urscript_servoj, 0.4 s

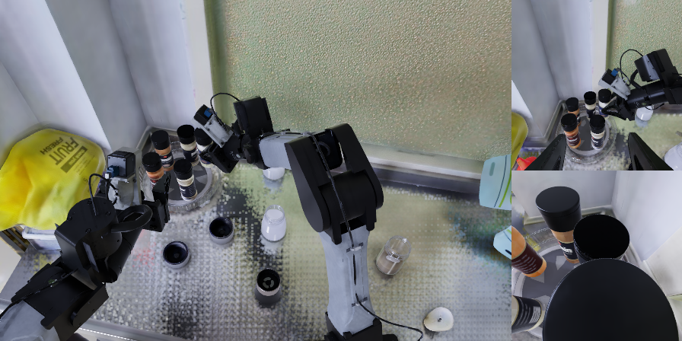R joints 18 117 72 4 -30 -26, 470 9 83, 47 67 -58, 83 -55 3, 37. L joints -36 40 26 5 -20 -3, 275 97 256, 95 -28 -16, -28 -96 -1, 59. Camera -139 -46 805, 60 -6 -80, -10 -100 0
servoj([0.3145, 2.0476, 1.2540, 0.0673, -0.5159, -0.4500]) # right
rq_move(152) # right
servoj([-0.6355, 0.7059, 0.4553, 0.0792, -0.3450, -0.0538]) # left
rq_move(92) # left

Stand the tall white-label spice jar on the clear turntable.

servoj([0.3259, 2.0837, 1.2255, 0.0922, -0.5614, -0.4608]) # right
rq_move(255) # right
rq_move(91) # left
